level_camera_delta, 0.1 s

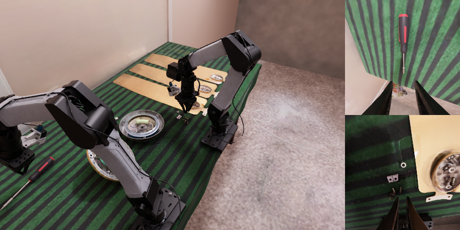R 67 652 849, 1 100 0, 71 -1 70, 16. L -490 577 451, -28 96 7, 88 29 -38, 46. Camera 700, 0 63 78, 100 0 0

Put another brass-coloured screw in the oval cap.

R497507501500504501499 L500500500500500500499
